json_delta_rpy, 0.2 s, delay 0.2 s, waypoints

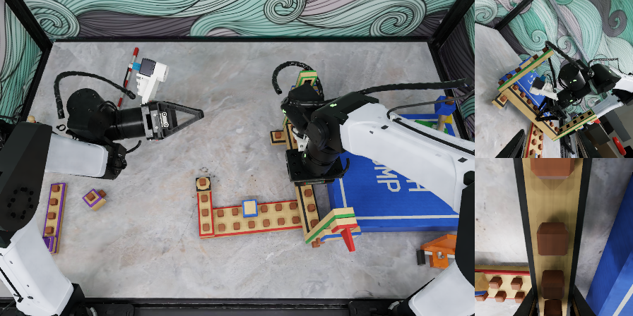R 274 -134 66, 1 6 -100, 11 -99 -5, 31. L 357 89 191, 10 -99 6, -59 -1 81, 51. Camera -3 7 717, 45 0 -89, 0 -100 0

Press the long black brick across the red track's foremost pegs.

{"right": {"position": {"x": -6.2, "y": -8.7, "z": -1.4}, "rotation": {"roll": -2.6, "pitch": 1.3, "yaw": -0.4}, "grip": 0.19}, "left": {"position": {"x": -0.1, "y": -0.2, "z": -0.8}, "rotation": {"roll": 0.3, "pitch": 0.0, "yaw": -0.3}, "grip": 0.55}}
